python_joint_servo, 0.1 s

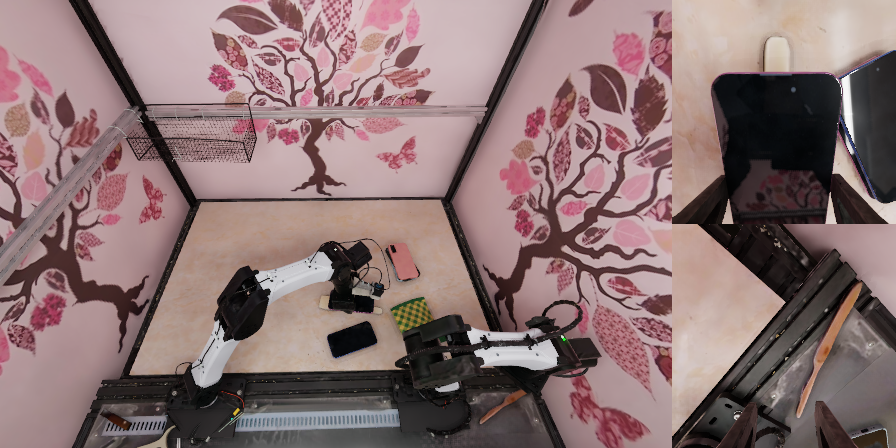R joints -87 64 47 -66 0 -38, 10 -494 106, 1 -13 -99, -75 -65 8, 39. L joints -55 128 107 -60 11 45, 242 -100 61, -5 -23 -97, -98 19 1, 70. Camera -127 -41 893, 64 -2 -77, -3 -100 0
right.servo_j([-1.520, 1.120, 0.825, -1.145, -0.003, -0.670])
right.gripper.move(0.039)
left.servo_j([-0.953, 2.230, 1.874, -1.048, 0.185, 0.779])
left.gripper.move(0.070)

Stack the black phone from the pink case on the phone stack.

right.servo_j([-1.693, 1.129, 0.793, -1.178, -0.004, -0.760])
left.gripper.move(0.063)
